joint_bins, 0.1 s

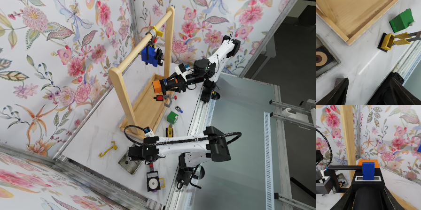R joints 68 72 56 12 32 -1, 237 40 353, 81 58 -7, 58 -81 6, 46. L joints 22 74 55 -78 28 65, 186 294 139, 7 -48 -88, -68 -67 31, 76. Camera 92 508 883, 22 -52 -83, -92 -38 -1

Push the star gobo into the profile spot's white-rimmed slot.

130 131 132 126 132 137 88 135 130 128 130 121 141 228
